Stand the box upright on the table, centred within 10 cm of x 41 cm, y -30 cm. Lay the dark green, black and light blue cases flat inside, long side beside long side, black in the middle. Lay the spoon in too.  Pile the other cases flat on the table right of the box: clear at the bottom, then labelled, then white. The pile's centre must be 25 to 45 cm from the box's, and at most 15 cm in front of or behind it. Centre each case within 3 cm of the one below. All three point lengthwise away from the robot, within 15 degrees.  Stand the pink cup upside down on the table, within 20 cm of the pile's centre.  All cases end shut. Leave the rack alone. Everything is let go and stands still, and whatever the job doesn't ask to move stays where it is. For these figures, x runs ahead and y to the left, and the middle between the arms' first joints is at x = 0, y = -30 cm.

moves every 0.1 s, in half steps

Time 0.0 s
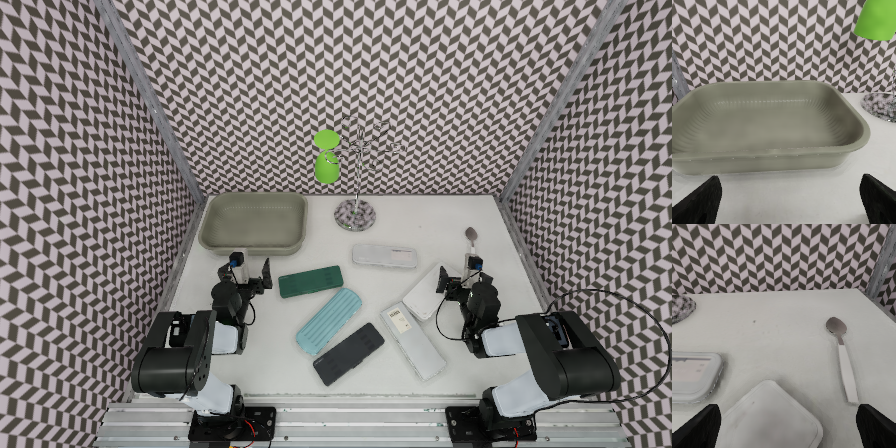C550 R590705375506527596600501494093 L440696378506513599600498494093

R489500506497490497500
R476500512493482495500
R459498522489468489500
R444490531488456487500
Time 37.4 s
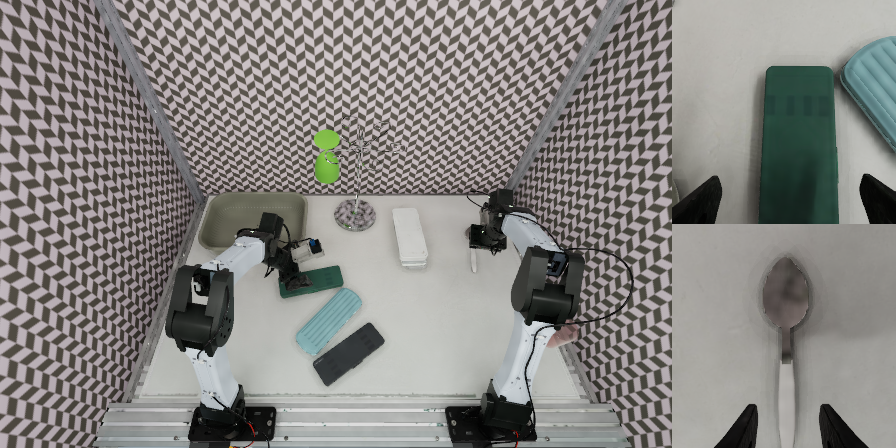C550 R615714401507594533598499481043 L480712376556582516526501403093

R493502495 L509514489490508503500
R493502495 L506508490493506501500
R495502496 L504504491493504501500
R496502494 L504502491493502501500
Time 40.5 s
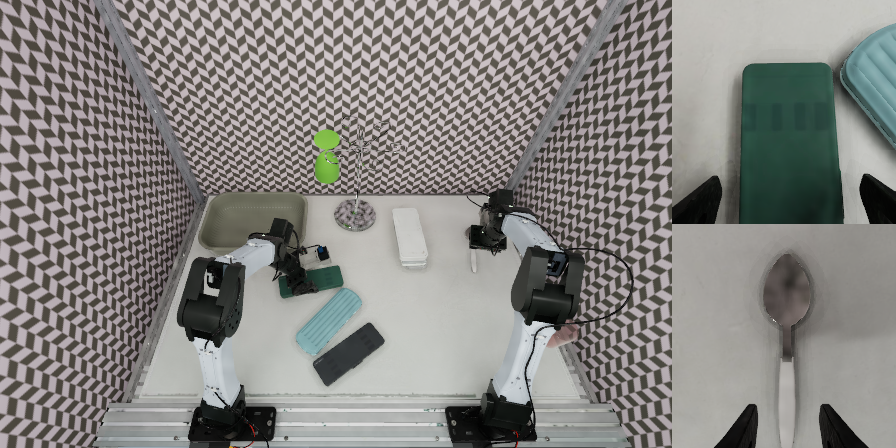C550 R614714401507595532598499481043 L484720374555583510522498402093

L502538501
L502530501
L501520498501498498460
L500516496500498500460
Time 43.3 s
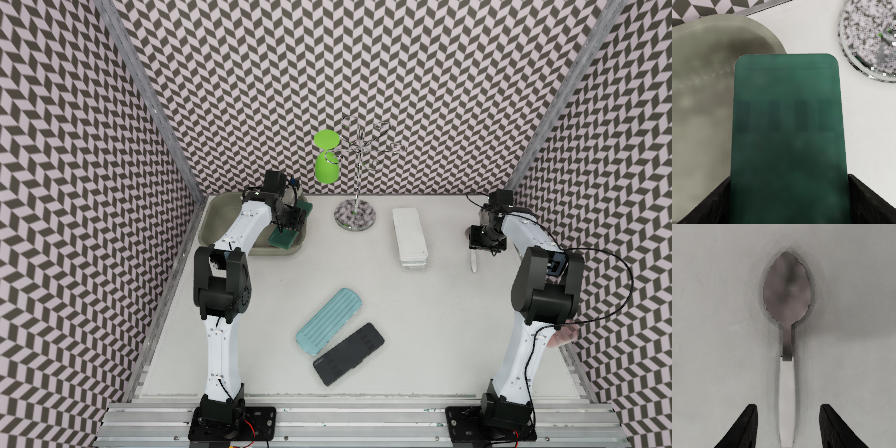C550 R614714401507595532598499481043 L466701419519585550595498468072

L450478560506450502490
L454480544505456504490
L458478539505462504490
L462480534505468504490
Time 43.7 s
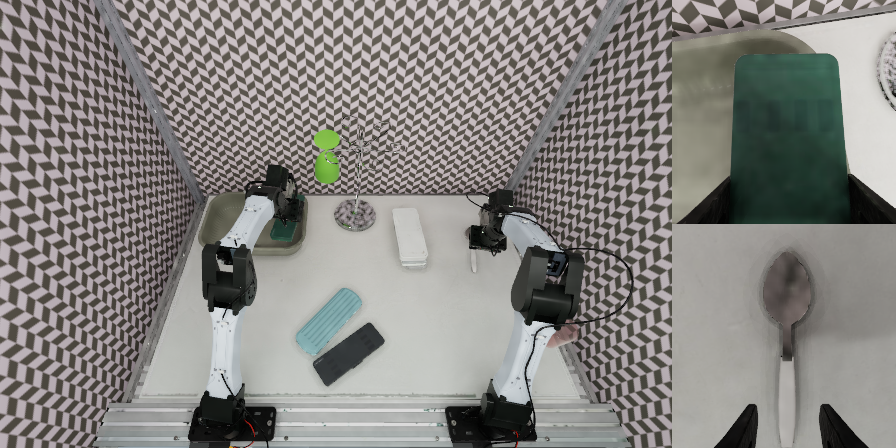C550 R614714401507595532598499481043 L462701426509585552599498486072

L467480528505474504490
L470482520505478504490
L471484518505480504490
L472484521507480505490
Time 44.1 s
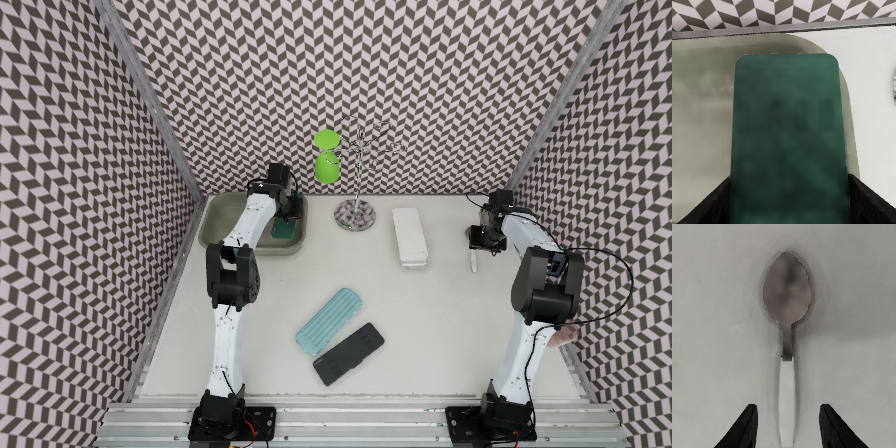C550 R614714401507595532598499481043 L461702428505585552600498493072

L475482520507484505490
L477484514507488505490
L478486511507490503490
L480484511507492503490
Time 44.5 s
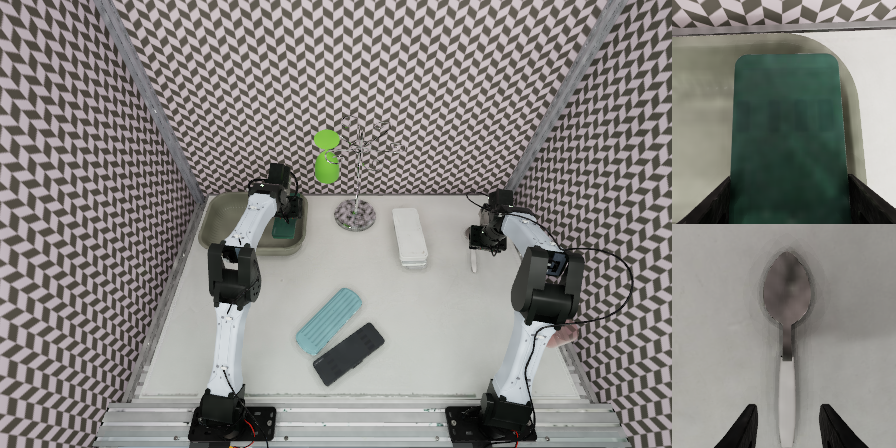C550 R614714401507595532598499481043 L460704429503585552600498497072

L480484511509492504490
L480480511509494504490
L480480511509494504490
L481474514509494504490
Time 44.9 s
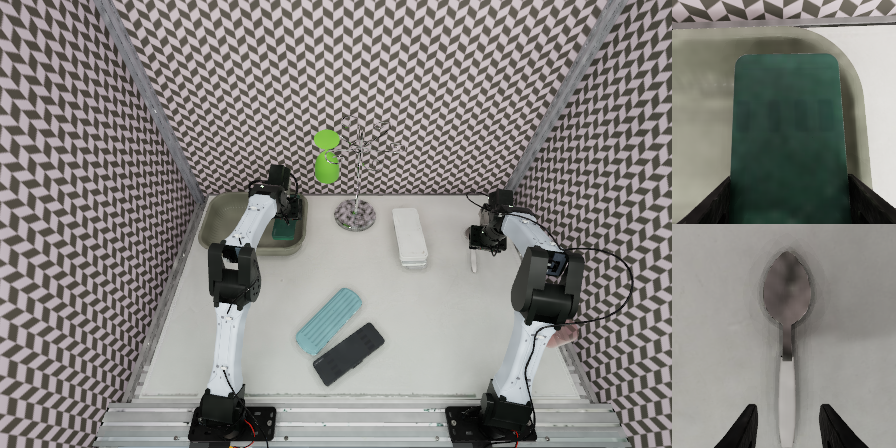C550 R614714401507595532598499481043 L460705429503586551600498497072

L481472514509494504490
L481472514509494504490
L481472514509494504490
L481472514509494504490
L481472514509494504490
L484472513509494504490
L489476511509496504490
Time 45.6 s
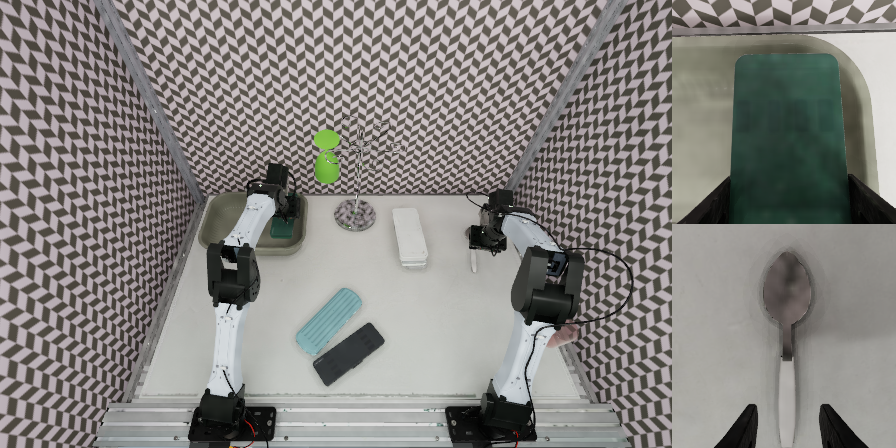C550 R614714401507595532598499481043 L458704430501585553600499499072

L497482507506498502490
L500484506506498500490
L500484504
L500486504
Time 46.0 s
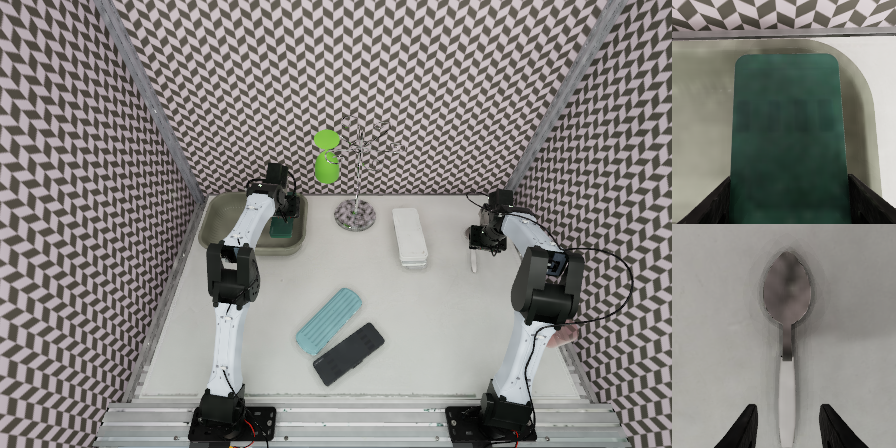C550 R614714401507595532598499481043 L457703430500585553600500500072

L501486503
L501486503
L501486503
L501486503
L501486503
L501486503
L501486503
L501486503
L501486503
L496490505
L491494505504502500490
L487524506
L483554506
L486570503502506501490
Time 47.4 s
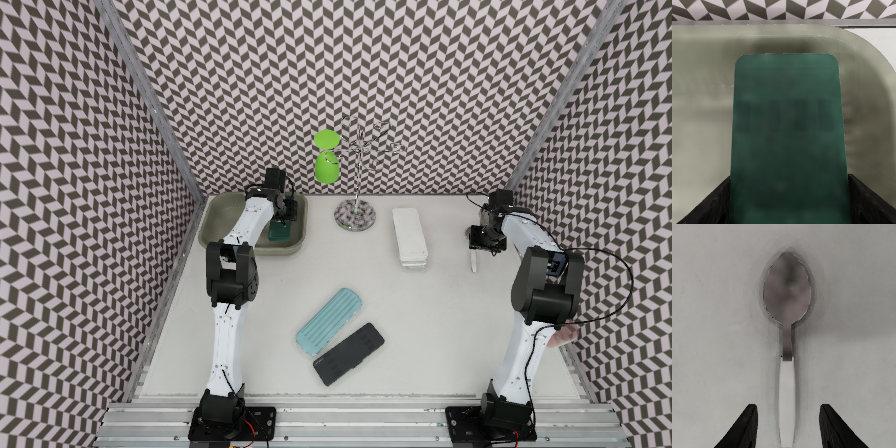C550 R614714401507595532598499481043 L454710430499585552600500501072

L496554505504506500490
L506538513512506498490
L512532513510506497490
L511532509507506499490
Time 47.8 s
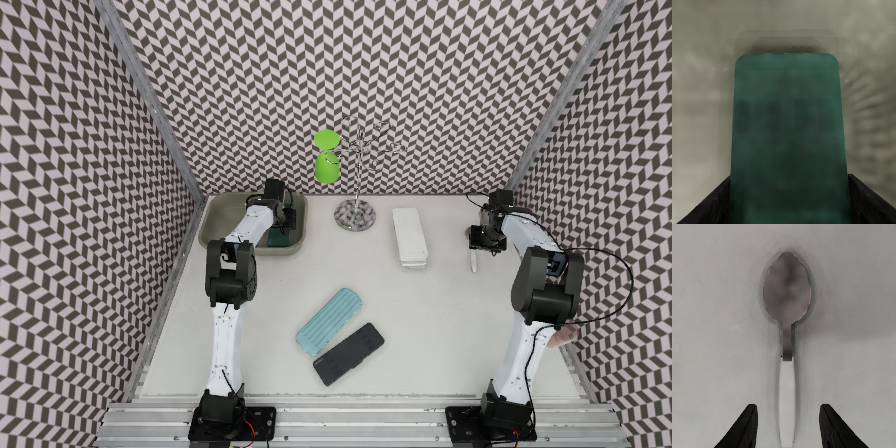C550 R614714401507595532598499481043 L453718430499585553600501501072

L511522509507506499490
L510526506505506498490
L511526500501506498514
L511520500501506498506
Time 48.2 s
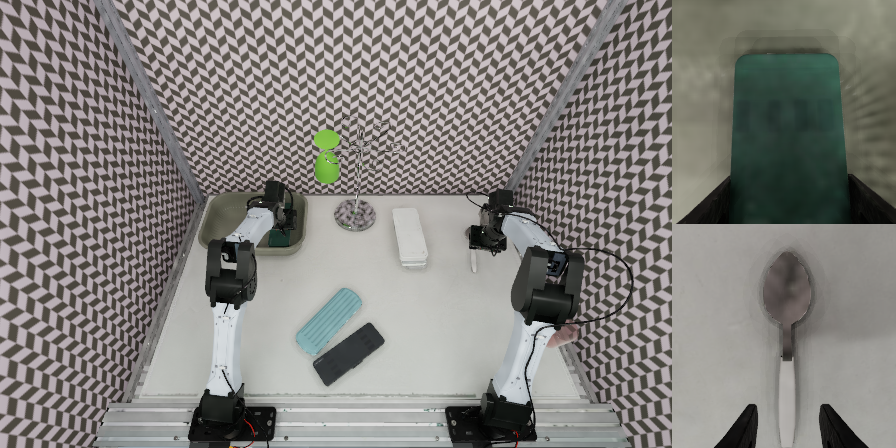C550 R614714401507595532598499481043 L453719432499583556600501501077

L510518497498506499505
L509520493496506499500
L508522490496506499500
L508522490496506499500
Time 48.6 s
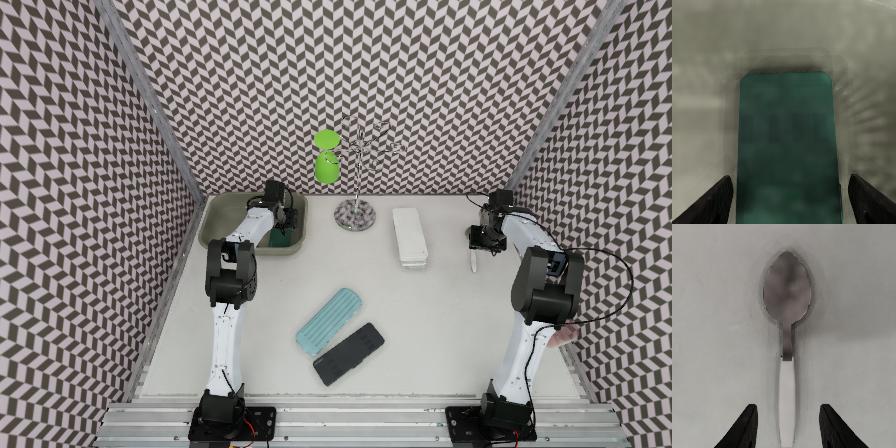C550 R614714401507595532598499481043 L453718433499582557600501501078

L508522490496506499500
L509508489494506500500
L509492489494506500500
L509448489494506500500
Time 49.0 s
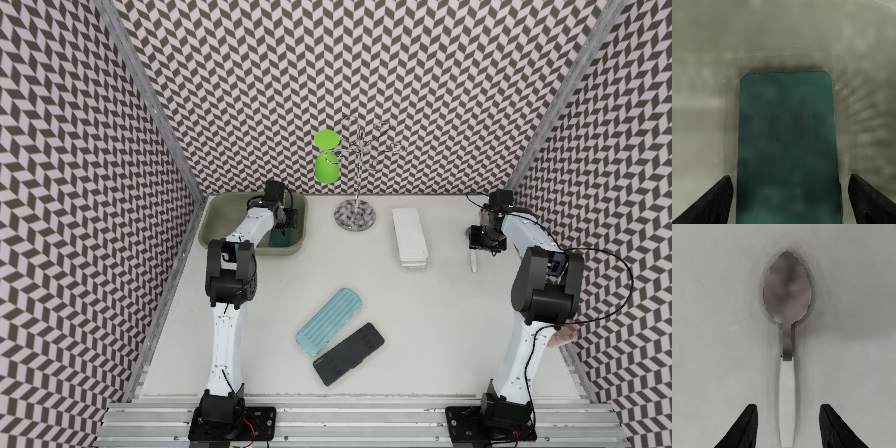C550 R614714401507595532598499481043 L453719432499582557600501501078

L508404490496506499500
L514392482496508499500
L519402464494510500500
L530432432489516500500
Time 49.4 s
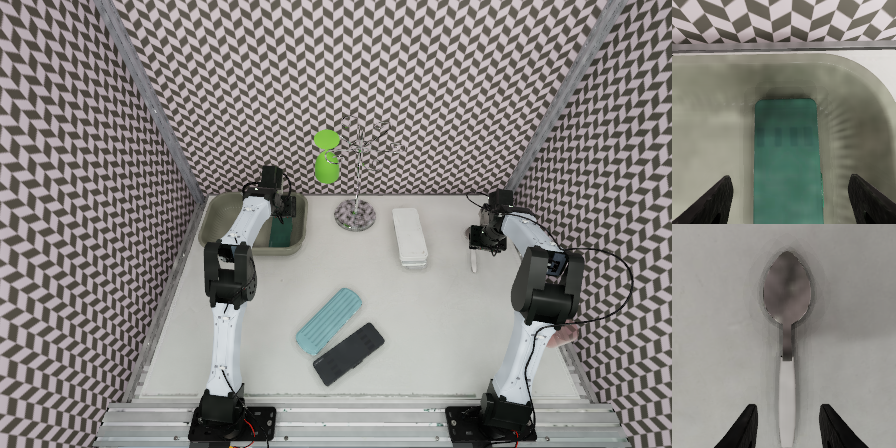C550 R614714401507595532598499481043 L453705433499582557600501500078

L540440412492520499500
L549442405496524499500
L560450405499528497500
L566462412503528497500
